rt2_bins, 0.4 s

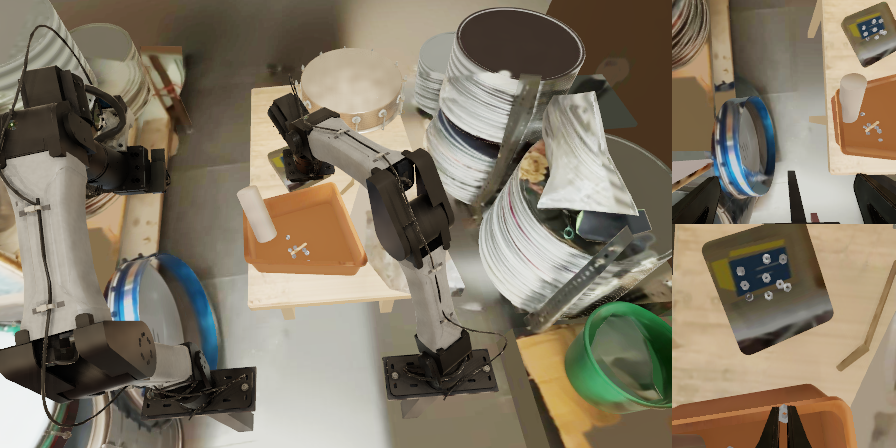R 436 -2 113, 42 3 -91, 9 -100 1, 7. L 277 274 306, 47 -1 -88, 1 -100 2, 92. Camera -174 -29 833, 54 -3 -84, -7 -100 -1

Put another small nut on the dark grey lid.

0 168 143 83 128 128 169 255 128 128 128 128 128 128 0
